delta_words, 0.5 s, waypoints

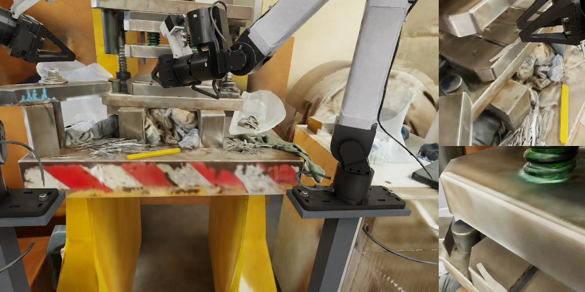R -135 94 680, -70 23 67, 69 2 72, 27. L -293 49 561, 64 40 65, 65 17 -74, 28. Camera 274, 2 37 93, 100 -6 0

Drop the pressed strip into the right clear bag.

R down 12 away 9 tipnear 1 cw 1 tipright 2 open 1 L right 4 up 7 near 1 cw 2 tipright 2 open 1
